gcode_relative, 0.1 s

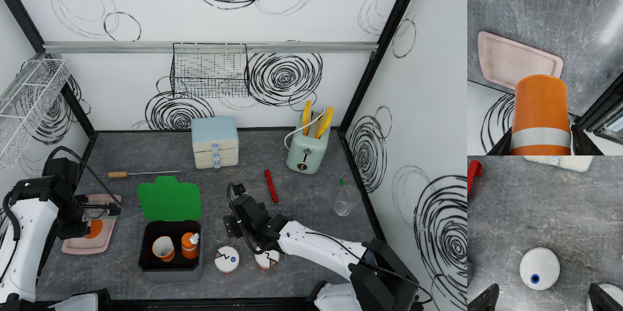R 268 -89 98, 62 24 -75, 37 -93 0, 89. L 206 364 188, 14 18 -97, -95 -25 -19, 54. Camera -132 -48 895, 63 -2 -77, -2 -100 1

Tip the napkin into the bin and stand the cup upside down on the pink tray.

T1 G91 G1 X-7.2 Y-5.6 Z7.6 A-0.2 B0.2 C1.1 S89.6
T2 G91 G1 X9.7 Y7.9 Z-8.1 A0.7 B2.0 C0.0 S30.0
